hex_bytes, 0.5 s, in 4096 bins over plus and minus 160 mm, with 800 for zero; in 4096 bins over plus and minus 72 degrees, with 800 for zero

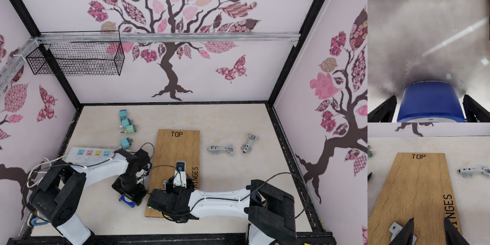R -15 765 347, 5 49 87, 100 -1 -5, 41. L -232 868 301, -10 97 -20, 85 -2 -52, 90. Camera 883, -1 77 63, 100 1 0

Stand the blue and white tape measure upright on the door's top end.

8008008008008008008D57FB7FD7ED7FE7F97FDAE6
